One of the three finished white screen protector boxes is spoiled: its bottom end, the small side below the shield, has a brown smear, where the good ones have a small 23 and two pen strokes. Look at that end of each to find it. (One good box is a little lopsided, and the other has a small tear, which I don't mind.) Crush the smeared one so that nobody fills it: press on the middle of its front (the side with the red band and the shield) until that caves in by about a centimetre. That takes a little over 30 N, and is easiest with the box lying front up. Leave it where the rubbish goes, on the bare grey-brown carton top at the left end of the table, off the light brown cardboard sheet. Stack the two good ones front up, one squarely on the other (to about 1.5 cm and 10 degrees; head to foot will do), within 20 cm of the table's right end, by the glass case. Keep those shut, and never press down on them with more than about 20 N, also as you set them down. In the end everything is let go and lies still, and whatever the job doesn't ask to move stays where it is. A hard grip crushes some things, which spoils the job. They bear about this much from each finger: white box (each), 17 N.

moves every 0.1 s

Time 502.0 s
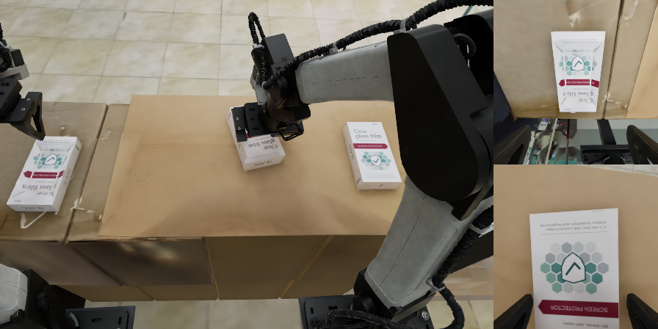C556 R507637361480591536596511526093 L400611332500600499600500501093

R494505504501498503500
R494506504501498503500
R495507504
R495507504500498502500
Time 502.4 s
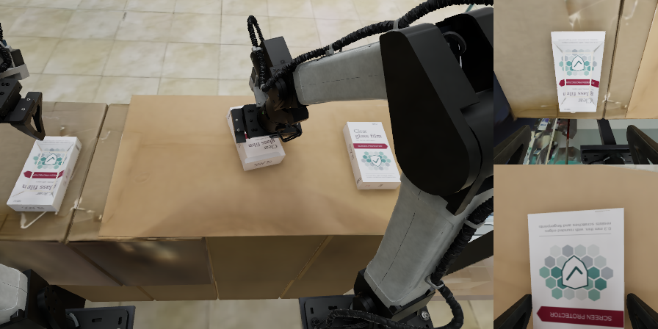C556 R507639361479591536596512526093 L400611332500600499600500501093

R496505503
R496503503
R496500504
R496499504
R497499504502499502495
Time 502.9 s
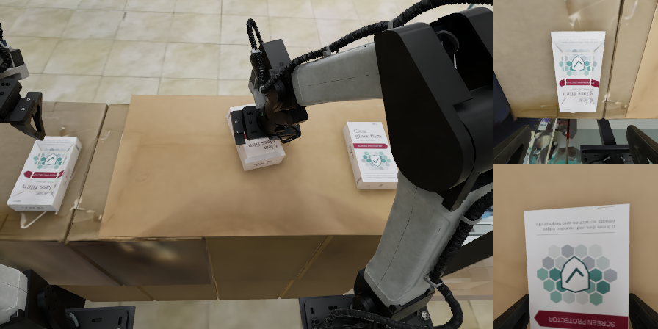C556 R506640361479591534596512526092 L400611332500600499600500501093

R496499504502499502495
R497499504502499502495
R498500503501499501495
R499500501501499501495
